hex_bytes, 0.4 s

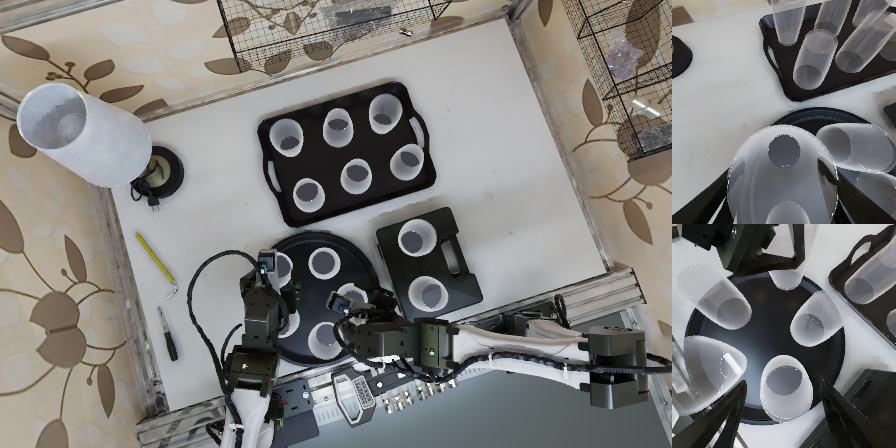R 34 867 -75, -55 79 28, 41 -4 91, 76. L -134 858 -7, 1 73 68, 100 0 -2, 74. Camera 974, 0 99 11, 100 0 0

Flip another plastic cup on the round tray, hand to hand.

9A58E9627A2A953B44011A2487165864196C5D5A72
